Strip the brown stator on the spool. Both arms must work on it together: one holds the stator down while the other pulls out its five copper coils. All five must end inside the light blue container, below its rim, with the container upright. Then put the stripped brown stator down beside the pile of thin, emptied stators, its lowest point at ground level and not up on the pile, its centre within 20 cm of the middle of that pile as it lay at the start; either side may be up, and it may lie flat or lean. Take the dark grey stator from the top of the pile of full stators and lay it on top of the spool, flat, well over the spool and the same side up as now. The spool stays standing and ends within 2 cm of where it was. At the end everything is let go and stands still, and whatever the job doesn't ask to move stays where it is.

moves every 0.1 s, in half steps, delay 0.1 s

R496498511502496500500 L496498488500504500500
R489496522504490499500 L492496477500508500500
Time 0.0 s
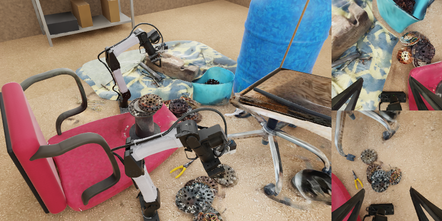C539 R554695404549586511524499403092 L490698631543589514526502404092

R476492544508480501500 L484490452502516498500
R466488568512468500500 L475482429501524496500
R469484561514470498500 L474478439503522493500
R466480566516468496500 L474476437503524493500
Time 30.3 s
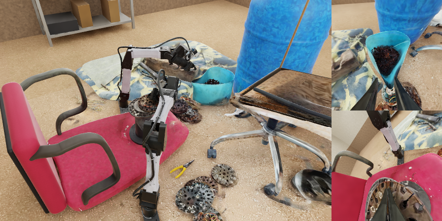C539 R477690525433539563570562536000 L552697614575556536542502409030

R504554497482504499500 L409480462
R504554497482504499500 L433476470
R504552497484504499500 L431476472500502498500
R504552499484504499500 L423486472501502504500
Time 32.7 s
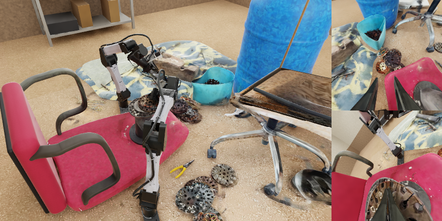C539 R477690525433539563570562536000 L490685582576564515513508401030

R504554497482504499500 L435480458495524497500
R504552497484504499500 L434476456493526495500
R504552499484504499500 L436478451493528495500
R504552499484504499500 L442482454493526495500
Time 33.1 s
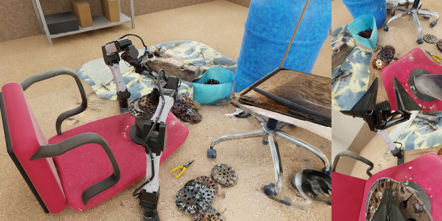C539 R477690525433539563570562536000 L480684573576565503496509400030

R504552497484504499500 L448484451493528497500
R504552499484504499500 L451488445493530497500
R504552497484504499500 L457492448496528499500
R504552497484504499500 L461496445500528500500
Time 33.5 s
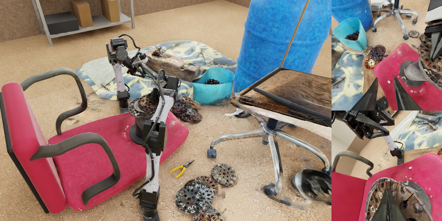C539 R477690525433539563570562536000 L471682562575565487478506403030

R504552497484504499500 L462496439502530500500
R504554497484504499500 L464498435502530500500
R504554497484504499500 L471502428502528500500
R504554497482504499500 L476502421502528502500
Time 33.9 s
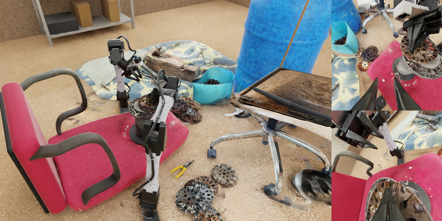C539 R477690525433539563569562536000 L465682551572565476463507407030

R504554497482504499500 L477506417505528503500
R504552497484504499500 L483508416507526503500
R504552499484504499500 L491510414505522503500
R504552499484504499500 L495512416505518503500
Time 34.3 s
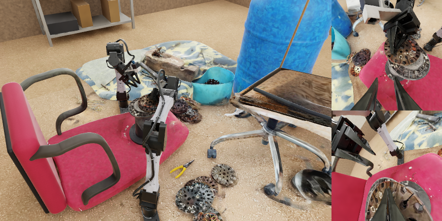C539 R477690525433539563569562536000 L464683537569566470454508411030

R504552497484504499500 L504514418505514503500
R504552499484504499500 L512514419505510503500
R504552497484504499500 L520514422504508501500
R504552497484504499500 L512508449502506502500
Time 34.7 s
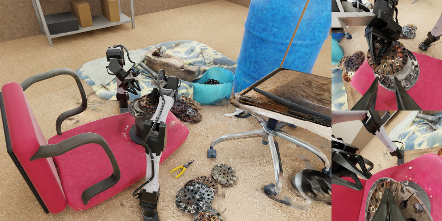C539 R477690525433539563569562536000 L466686522567567468450509414030

R504552497484504499500 L514506457
R504554497484504499500 L516500461500504502500
R504554497484504499500 L520502458
R504554497482504499500 L516510461502502502500
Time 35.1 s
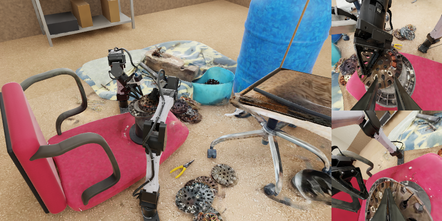C539 R477690525433539563569562536000 L469687514567568469450510414030

R504554497484504499500 L511508468
R504552497484504499500 L508500476
R504554497484504499500 L507498481
R504554497484504499500 L507498483498502502500
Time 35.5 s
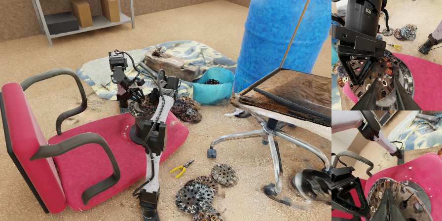C539 R477690525433539563569562536000 L472689509567569471451511413030

R504554497482504499500 L505500481
R504554497482504499500 L505502481
R504552497484504499500 L504504485
R504552499484504499500 L503504491
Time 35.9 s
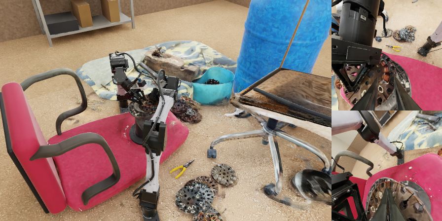C539 R477690525433539563569562536000 L474689506567568470452509413030

R504552499484504499500 L499502496
R504552497484504499500
R504552499484504499500
R504552497484504499500
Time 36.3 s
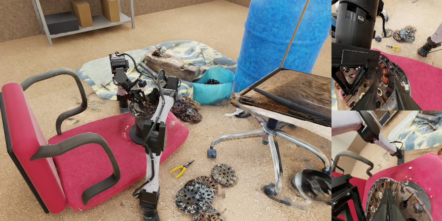C539 R477690525433539563569562536000 L474689505567568470452509413030

R504552497484504499500
R504552497484504499500
R504554497484504499500
R504554497484504499500
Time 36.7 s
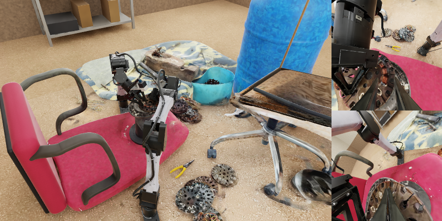C539 R477690525433539563569562536000 L474689505566569470451510414030

R504554497484504499500
R504554497482504499500
R504554497482504499500 L501504504500502500500
R504552497484504499500 L499510506500504500500
R504552499484504499500 L499514506500506500500
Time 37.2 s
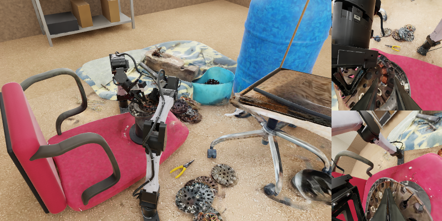C539 R477690525433539563569562536000 L474690505565569470450510414030

R504552499484504499500 L498514510500506500500
R504552499484504499500 L496508513
R504552499484504499500 L496506515
R504552497484504499500 L496508513
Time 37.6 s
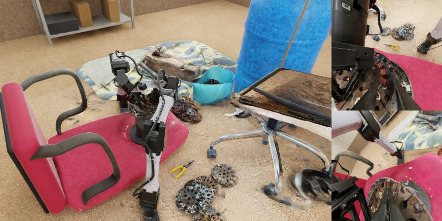C539 R477690525433539563569562536000 L474693505565570469448510415030

R504552497484504499500 L498510510
R504552497484504499500 L498510510
R504552497484504499500 L498512510
R504554497484504499500 L498516510
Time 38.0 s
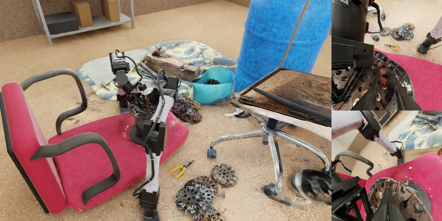C539 R477690525433539563569562536000 L474694505565569467447510416030

R504554497484504499500 L498522510
R504550499484504499500 L498526512
R504550499484504499500 L500500500500500500500
R502550500484504499500
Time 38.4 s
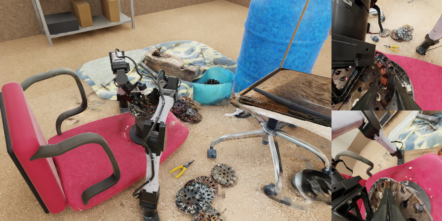C539 R477690525433539563569562536000 L474694505565567465447508415030

R502548500484504499500
R504548499484504499500
R502548500484504499500 L500504498500500500469
R502548500484504499500 L500504498498500500469
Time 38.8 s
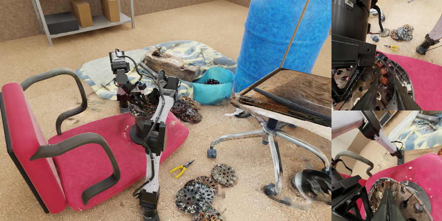C539 R477690525433539563569562536000 L474693505565568466447508415022

R504550499484504499500 L500502498498500500486
R504550499484504499500 L498504498498500500486
R504548499484504499500 L497502496498500500486
R504550499484504499500 L499494496
R504548499484504499500 L499486496
R504550499484504499500 L499474494
R504548499486504498500 L499462492
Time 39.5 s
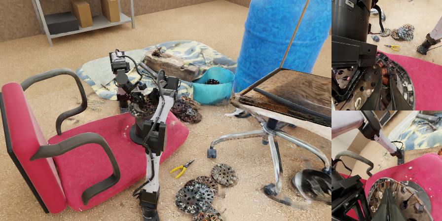C539 R477690525433539563569562536000 L474693505565568467447509416014

R504550499484504499500 L499464494
R504550499484504499500 L497482496
R504550499484504499500
R504550499484504499500 L497504496
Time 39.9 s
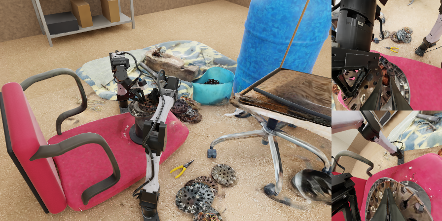C539 R477690525433539563569562536000 L475688505565567465447508415014

R504550499484504499500 L498504498
R504550499484504499500
R504550499484504499500
R504550499484504499500
R504550499484504499500 L494498511
R504550499484504499500 L490494526
R504550499484504499500 L484488553
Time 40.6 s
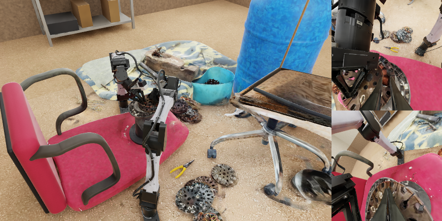C539 R477690525433539563569562536000 L475688505565568466447508415014

R504550499484504499500 L478480580498498498490
R504550499484504499500 L478472582493498497490
R504550499484504499500 L483470588491496497490
R504550499484504499500 L488478589495492497490
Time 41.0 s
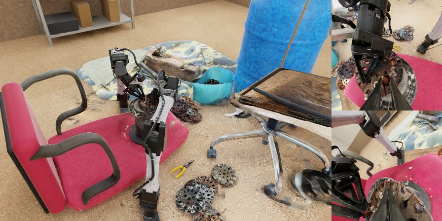C539 R477690525433539563569562536000 L472686515565567465447508415014

R504550499484504499500 L489486589497490496490
R504550499484504499500 L498486589497486496490
R502550500484504499500 L505488594495484495490
R504550499484504499500 L510488592495482495490
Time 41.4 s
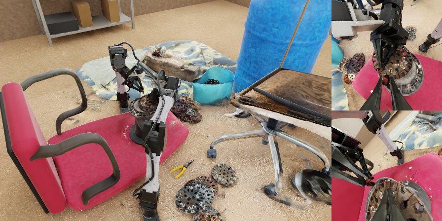C539 R477690525433539563569562536000 L470683528567567466450507414014

R504550499484504499500 L519490594497476494490
R504550499484504499500 L527494595497472496490
R504550499484504499500 L530498590499472496490
R504550499484504499500 L534500590499468494490
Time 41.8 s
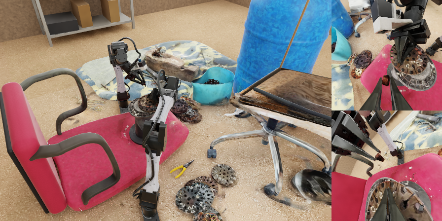C539 R477690525433539563569562536000 L473681542571565472459505409014

R504550499484504499500 L536500590499466494490
R504550499484504499500 L538504585499466494490
R504550499484504499500 L543504584499466496490
R504550499484504499500 L547506582499466496490
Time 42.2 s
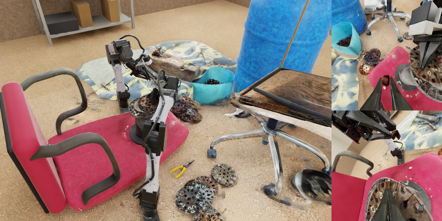C539 R477690525433539563569562536000 L479681555575564484476505403014

R504550499484504499500 L546506576499468496490
R504550499484504499500 L547510570501472496490
R504550499484504499500 L549512567501472496490
R502550500484504499500 L548516561502476498490
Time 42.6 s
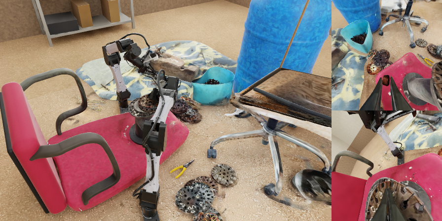C539 R477690525433539563569562536000 L488681568579562500497504400014

R504550499484504499500 L550518559502478500490
R504550499484504499500 L554518558502480500490
R504550499484504499500 L553520553502482500490
R504550499484504499500 L556526548504484501490
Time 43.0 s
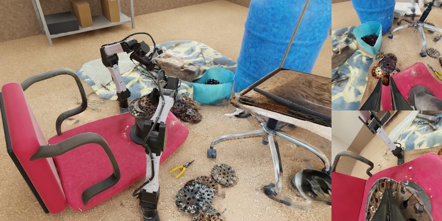C539 R477690525433539563569562536000 L498681579580559512514502401014

R504550499484504499500 L562532545505486503490
R504550499484504499500 L561532543505488503490
R504550499484504499500 L561532543505490503490
R504550499484504499500 L563532541503490504490
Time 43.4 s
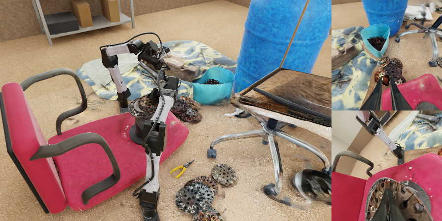C539 R477690525433539563569562536000 L509683588579558522525502403014

R504550499484504499500 L563534539503492504490
R504550499484504499500 L564536537503494504490
R504550499484504499500 L567534538503494504490
R504550499484504499500 L564534537503496504490
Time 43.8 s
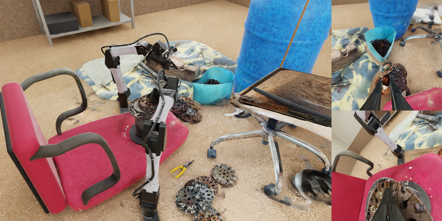C539 R477690525433539563569562536000 L521686596577557528533502406014

R504550499484504499500 L568534534502498502490
R504550499484504499500 L570526534502498500490
R504550499484504499500 L568524532500498500490
R504550499484504499500 L570520532
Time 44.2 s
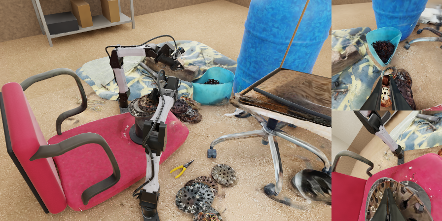C539 R477690525433539563569562536000 L532692603575557532537503407014

R504550499484504499500 L574510531499500496490
R504550499484504499500 L571506529501500494490
R504550499484504499500 L573510527501500494490
R504550499484504499500 L575514529
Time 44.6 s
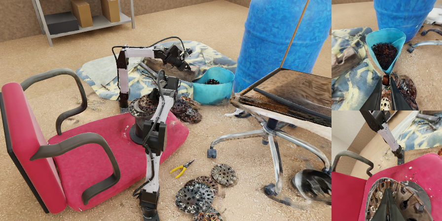C539 R477690525433539563569562536000 L544696609575557534540503408014

R504550499484504499500 L573512529501502494490
R504550499484504499500 L576512531
R504550499484504499500 L575512529
R504550499484504499500 L575512527501502494490
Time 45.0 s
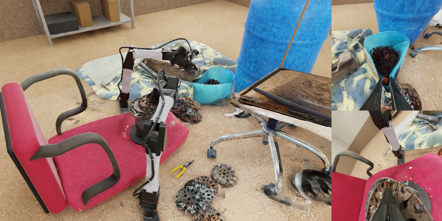C539 R477690525433539563569562536000 L557700614575556536541503409014

R504550499484504499500 L577514526501502494490
R504550499484504499500 L577516526501502494490
R504550499484504499500 L575516527499504494490
R504550499484504499500 L575518529499504496490
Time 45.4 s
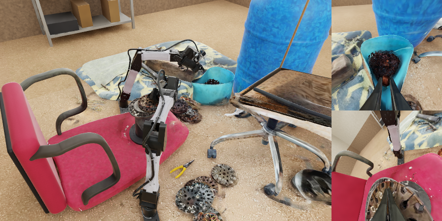C539 R477690525433539563569562536000 L569704620576554536542503409014

R504550499484504499500 L577518528501504494490
R504550499484504499500 L575518525501504494490
R504550499484504499500 L575528525
R504550499484504499500 L575530525
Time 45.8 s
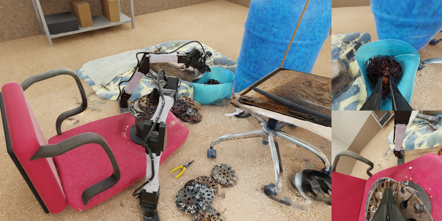C539 R477690525433539563569562536000 L582708625577552537542502409014

R504550499484504499500 L565532524
R504550499484504499500 L552552520498504502490
R504550499484504499500 L543564514497504505490
R504550499484504499500 L532564509497504507490
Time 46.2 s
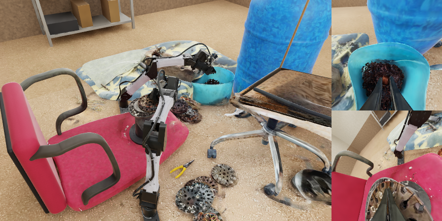C539 R477690525433539563569562536000 L592714629577552537542502409014

R504550499484504499500 L523572507495504509490
R504550499484504499500 L517578505495504509490
R504550499484504499500 L515578504495502509490
R504550499484504499500 L515578504495502509490
